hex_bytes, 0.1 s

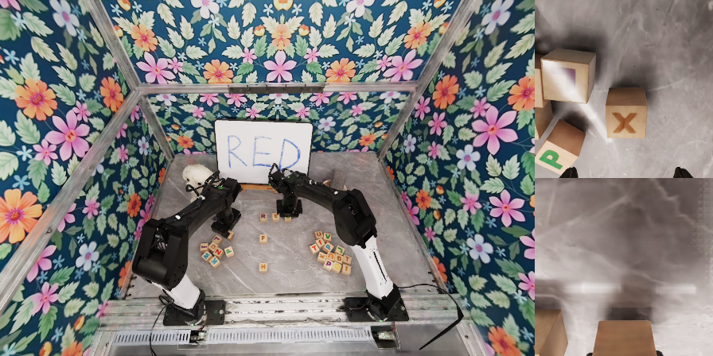R 85 844 449, 0 100 -2, 100 0 2, 29. L -153 796 367, 0 100 -2, 45 2 90, 55. Camera 875, 0 79 62, 100 0 0

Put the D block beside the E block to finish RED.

8017FA7F5800800800FFF80080080080080080066A
